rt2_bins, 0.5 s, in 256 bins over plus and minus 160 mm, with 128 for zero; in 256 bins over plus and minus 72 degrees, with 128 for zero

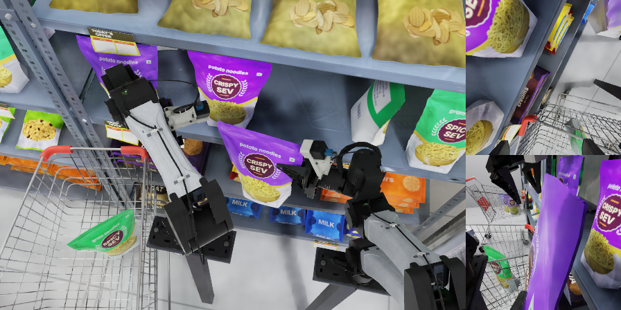R 166 19 187, 20 98 -9, 98 -20 0, 24. L 181 273 211, 37 -22 -90, -85 -47 -24, 60. Camera -294 43 1095, 45 9 -89, 20 -98 0

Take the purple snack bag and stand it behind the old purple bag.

0 131 108 144 130 125 112 255 104 178 136 137 129 161 89
